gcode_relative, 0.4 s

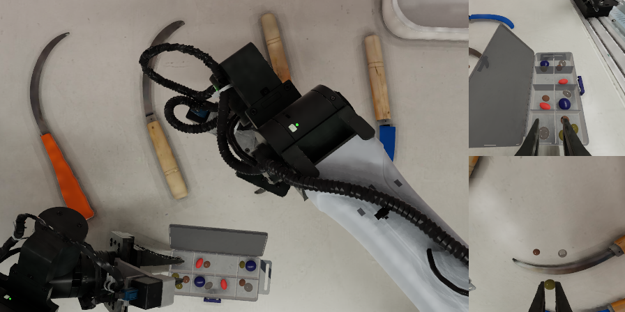R 324 -67 73, 2 2 -100, 91 -42 1, 10. L 156 63 33, -6 -88 -47, -100 8 -3, 24. Camera 277 0 676, 7 -3 -100, 0 -100 4

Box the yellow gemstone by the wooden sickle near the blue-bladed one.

T1 G91 G1 X-51.3 Y12.8 Z18.9 A1.7 B-1.6 C-10.1 S3.2
T2 G91 G1 X0.0 Y0.0 Z0.0 A0.0 B0.0 C0.0 S23.9
